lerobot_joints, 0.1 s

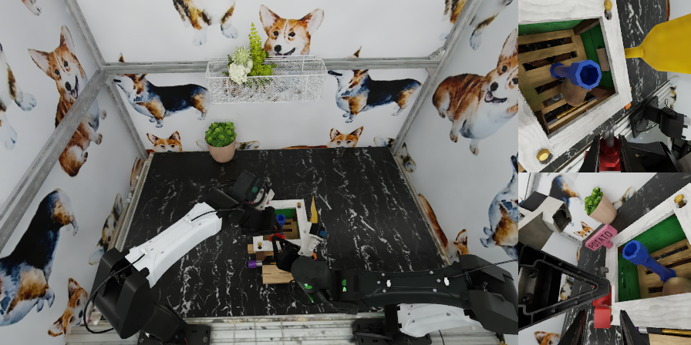R joints 75 73 35 14 45 71, 205 3 189, 84 44 -30, 7 -64 -76, 33. L joints -39 86 72 -45 27 -36, 238 10 195, 7 -64 -77, -22 -76 61, 17. Camera -130 61 891, 64 -1 -76, -3 -100 -1
{"right_j1.pos": 74.8, "right_j2.pos": 73.1, "right_j3.pos": 35.3, "right_j4.pos": 13.6, "right_j5.pos": 44.8, "right_j6.pos": 70.9, "right_grip.pos": 35, "left_j1.pos": -38.6, "left_j2.pos": 86.1, "left_j3.pos": 72.2, "left_j4.pos": -44.7, "left_j5.pos": 27.0, "left_j6.pos": -35.7, "left_grip.pos": 18}

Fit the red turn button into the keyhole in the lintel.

{"right_j1.pos": 74.5, "right_j2.pos": 73.3, "right_j3.pos": 35.1, "right_j4.pos": 14.7, "right_j5.pos": 44.1, "right_j6.pos": 70.3, "right_grip.pos": 33, "left_j1.pos": -38.6, "left_j2.pos": 86.1, "left_j3.pos": 72.2, "left_j4.pos": -44.7, "left_j5.pos": 27.0, "left_j6.pos": -35.7, "left_grip.pos": 0}
